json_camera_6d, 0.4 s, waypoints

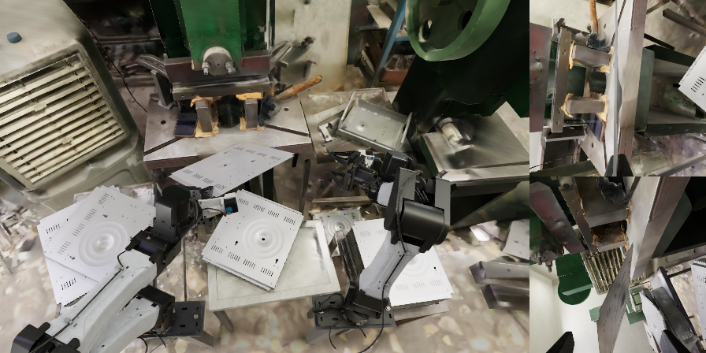R 208 -41 932, -78 -40 48, 0 77 64, 65. L -148 36 808, 30 -47 83, 18 88 44, 2. Camera 880, 1 -54 -84
{"right": {"position": [0.208, -0.041, 0.932], "rotation": [0.620, -0.507, 0.599, 0.004, 0.765, 0.644], "gripper": 0.065}, "left": {"position": [-0.148, 0.036, 0.808], "rotation": [0.937, -0.015, -0.348, 0.177, 0.882, 0.437], "gripper": 0.002}}

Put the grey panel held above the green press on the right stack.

{"right": {"position": [0.200, -0.058, 0.926], "rotation": [0.603, -0.538, 0.589, -0.002, 0.737, 0.676], "gripper": 0.065}, "left": {"position": [-0.140, -0.014, 0.816], "rotation": [0.801, 0.264, -0.537, 0.109, 0.818, 0.564], "gripper": 0.000}}
